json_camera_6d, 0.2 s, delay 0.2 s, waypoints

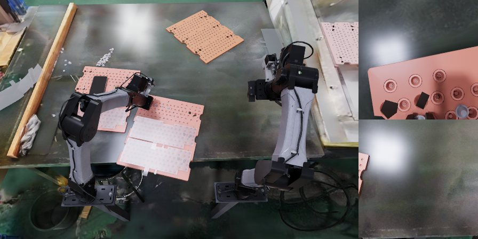R 297 -91 782, -1 5 100, 100 -1 1, 92. L -159 -87 1100, 21 2 98, 91 36 -20, 11. Camera 932, 1 -51 -86
{"right": {"position": [0.297, -0.091, 0.782], "rotation": [-0.007, -0.999, 0.046, 1.000, -0.007, 0.010], "gripper": 0.092}, "left": {"position": [-0.159, -0.087, 1.100], "rotation": [0.359, -0.932, -0.058, 0.910, 0.363, -0.199], "gripper": 0.011}}

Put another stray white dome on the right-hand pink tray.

{"right": {"position": [0.297, -0.091, 0.782], "rotation": [-0.007, -0.999, 0.046, 1.000, -0.007, 0.010], "gripper": 0.092}, "left": {"position": [-0.158, -0.087, 1.100], "rotation": [0.360, -0.931, -0.059, 0.908, 0.365, -0.205], "gripper": 0.025}}
